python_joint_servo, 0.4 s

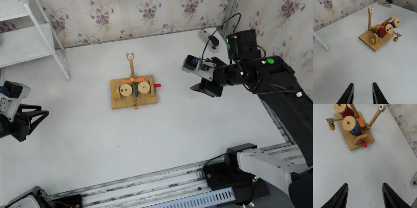R joints 2 57 54 -48 -24 -56, 262 -223 207, 56 42 -71, 81 -48 35, 55. L joints 21 55 47 -50 51 50, 245 259 206, 59 -60 -53, -71 -70 0, 29. Camera -115 -8 712, 52 -12 -84, -21 -98 0
right.servo_j([0.042, 1.002, 0.938, -0.837, -0.417, -0.986])
right.gripper.move(0.055)
left.servo_j([0.373, 0.963, 0.818, -0.870, 0.884, 0.878])
left.gripper.move(0.029)

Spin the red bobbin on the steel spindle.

right.servo_j([-0.338, 0.969, 0.832, -0.868, -0.864, -0.895])
right.gripper.move(0.054)
